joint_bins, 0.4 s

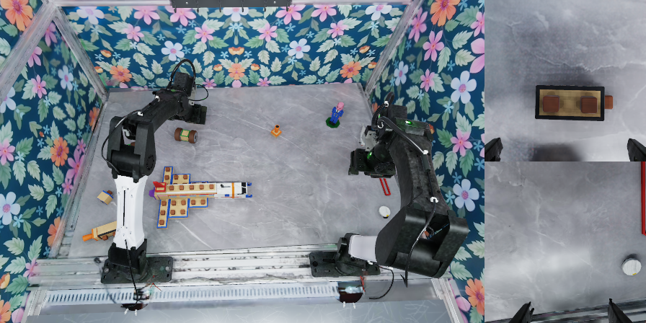R joints -16 72 66 -73 -2 -5, 227 -361 172, 14 -2 -99, -17 -99 0, 61. L joints -14 132 108 -36 -2 -3, 546 181 60, 46 -6 -88, -17 -98 -2, 96. Camera -148 10 877, 51 -2 -86, -3 -100 1

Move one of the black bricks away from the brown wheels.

128 128 128 128 128 128 163 128 129 130 126 129 128 255
